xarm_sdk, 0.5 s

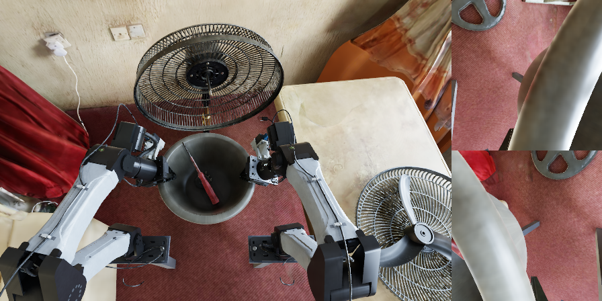R 192 -112 121, 12 53 -84, -1 -85 -53, 20. L 189 113 129, 15 -50 -85, 4 -86 51, 19. Camera -99 -42 842, 47 -1 -88, -1 -100 1
right.set_servo_cartesian([191.8, -112.3, 120.5, -147.6, -5.4, -4.0])
right.set_gripper_position(185)
left.set_servo_cartesian([189.0, 113.2, 129.3, 149.0, -6.4, 6.5])
left.set_gripper_position(175)

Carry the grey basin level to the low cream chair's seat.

right.set_servo_cartesian([192.2, -112.0, 121.3, -147.4, -5.5, -4.0])
right.set_gripper_position(682)
left.set_servo_cartesian([188.3, 112.9, 127.8, 149.3, -6.6, 4.3])
left.set_gripper_position(0)
